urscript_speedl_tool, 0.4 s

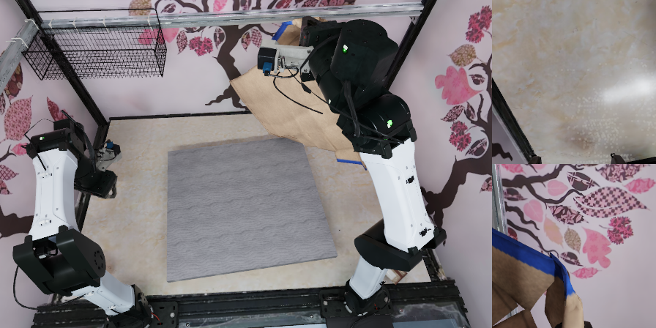R 110 310 504, -21 -3 98, -1 -100 -3, 12. L -405 715 375, -2 100 8, 96 4 -29, 44. Camera 922, -1 84 54, 100 1 0

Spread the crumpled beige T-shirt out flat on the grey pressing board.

speedl(in_tool([0.081, -0.064, -0.059, 0.25, 0.06, 0.05]), a=5) # right
rq_move(255) # right
speedl(in_tool([0.000, 0.000, 0.000, 0.00, 0.00, 0.00]), a=5) # left
rq_move(132) # left
